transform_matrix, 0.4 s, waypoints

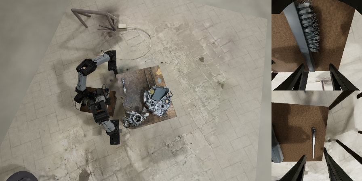R -68 -53 378, 7 9 -99, 98 -19 5, 51. L -248 20 334, 3 3 -100, -94 35 -2, 66. Camera 180 -331 1798, 2 25 -97, 100 -7 0
right matrix: 0.181 0.981 0.067 -0.068 0.978 -0.187 0.092 -0.053 0.103 0.049 -0.993 0.378; gripper: 0.051
left matrix: -0.347 -0.937 0.029 -0.248 -0.937 0.348 0.034 0.020 -0.042 -0.016 -0.999 0.334; gripper: 0.066

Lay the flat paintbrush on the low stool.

right matrix: 0.102 0.994 0.027 -0.041 0.990 -0.104 0.097 -0.024 0.100 0.016 -0.995 0.431; gripper: 0.052
left matrix: -0.535 -0.845 0.024 -0.271 -0.845 0.535 0.012 0.018 -0.023 -0.013 -1.000 0.353; gripper: 0.075
